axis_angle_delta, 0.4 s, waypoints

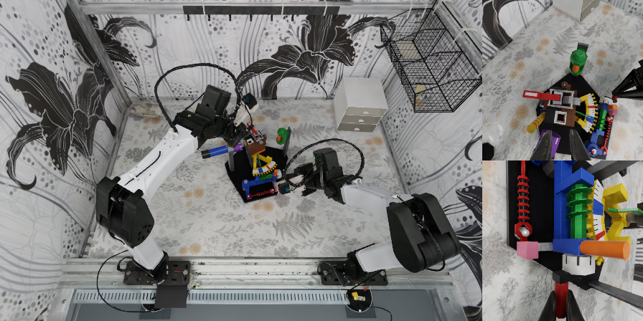R 306 -129 73, 45 56 -70, 75 20 64, 11. L 377 33 250, 43 -57 -70, -80 -59 -1, 16. Camera -125 39 903, 52 1 -86, 0 -100 -1

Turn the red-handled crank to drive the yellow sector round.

right position: 0.3 0.1 -0.9; rotation: 0.13 -0.74 0.66 0.9; gripper: 0.0
left position: 0.0 0.0 0.0; gripper: 1.6
